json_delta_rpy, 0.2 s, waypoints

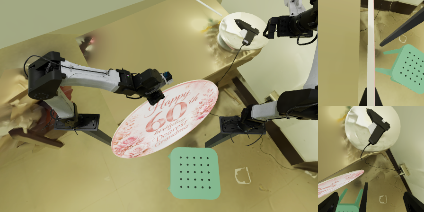R 275 -442 314, 48 0 -88, 3 -100 2, 95. L 114 -12 72, 14 -55 -82, -85 -50 19, 6. Camera -224 -14 839, 35 2 -94, 2 -100 -1

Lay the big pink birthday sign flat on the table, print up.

{"left": {"position": {"x": -3.2, "y": 10.7, "z": 55.6}, "rotation": {"roll": -1.7, "pitch": -0.4, "yaw": 1.5}, "grip": 0.00}}
